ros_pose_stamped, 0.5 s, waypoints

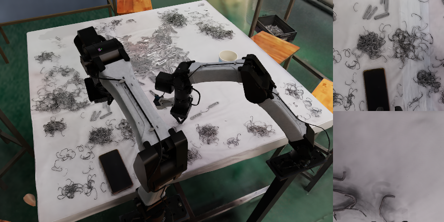R 330 45 28, -1 -2 -100, 74 -67 0, 24. L 272 316 315, 47 -2 -88, -3 -100 1, 12. Camera -293 356 847, 62 -25 -74, -36 -93 0
right_pose: {position: {x: 0.3296, y: 0.0447, z: 0.0275}, orientation: {x: 0.913, y: 0.407, z: -0.010, w: 0.007}}
right_gripper: {position: 0.0239}
left_pose: {position: {x: 0.2717, y: 0.3163, z: 0.3145}, orientation: {x: 0.970, y: -0.015, z: 0.241, w: 0.007}}
left_gripper: {position: 0.0123}

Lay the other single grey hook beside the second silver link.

right_pose: {position: {x: 0.3254, y: 0.0474, z: 0.0095}, orientation: {x: 0.907, y: 0.421, z: -0.009, w: 0.004}}
right_gripper: {position: 0.0233}
left_pose: {position: {x: 0.2719, y: 0.3154, z: 0.3139}, orientation: {x: 0.971, y: -0.019, z: 0.240, w: 0.007}}
left_gripper: {position: 0.0133}
